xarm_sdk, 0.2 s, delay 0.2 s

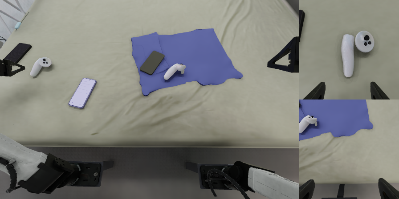R 278 -337 308, 45 0 -89, 1 -100 0, 93. L 426 631 95, 62 -13 -77, -20 -98 1, 65. Camera 72 7 531, 42 0 -91, 2 -100 0
right.set_servo_cartesian([277.7, -337.2, 308.0, 179.7, -26.9, 0.5])
right.set_gripper_position(843)
left.set_servo_cartesian([426.0, 630.8, 94.8, 179.5, -39.5, -11.0])
left.set_gripper_position(591)

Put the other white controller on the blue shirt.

right.set_servo_cartesian([277.4, -337.2, 307.9, 179.7, -26.9, 0.5])
right.set_gripper_position(850)
left.set_servo_cartesian([455.3, 624.4, 35.4, 179.4, -38.7, -11.4])
left.set_gripper_position(590)
